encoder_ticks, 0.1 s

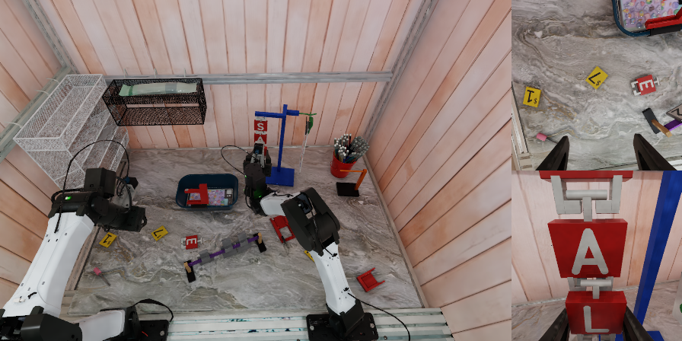R joints 32 129 79 51 43 0, 560 -90 184, 98 -19 0, -19 -98 -1, 45. L joints 3 71 69 -67 4 10, 269 304 205, 36 -6 -93, -14 -99 1, 60. Camera -114 -51 893, 64 -2 -77, -3 -100 0
2414,3519,2952,2623,2538,2051,45,2076,2856,2837,1284,2097,2160,60

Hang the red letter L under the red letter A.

2413,3521,2953,2614,2528,2052,40,2076,2856,2837,1284,2097,2160,60
